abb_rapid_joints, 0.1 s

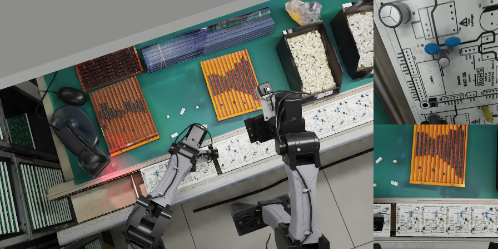R joints -13 77 98 -83 -5 -13, 280 -277 316, 46 -2 -89, 1 -100 2, 92. L joints -46 117 80 -50 -3 56, 272 -33 19, 6 2 -100, -98 20 -5, 10. Camera 149 -5 1337, 18 -6 -98, -33 -94 0
T_ROB_R: MoveAbsJ [-13.1,77.1,98.0,-83.1,-4.5,-12.7], vmax, fine, tool0;
T_ROB_R: g_MoveTo 92.0;
T_ROB_L: MoveAbsJ [-46.1,117.1,79.5,-50.1,-2.5,55.6], vmax, fine, tool0;
T_ROB_L: g_MoveTo 10.4;

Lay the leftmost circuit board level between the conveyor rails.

T_ROB_L: MoveAbsJ [-44.3,120.9,82.3,-51.9,1.4,57.3], vmax, fine, tool0;
T_ROB_L: g_MoveTo 0.0;
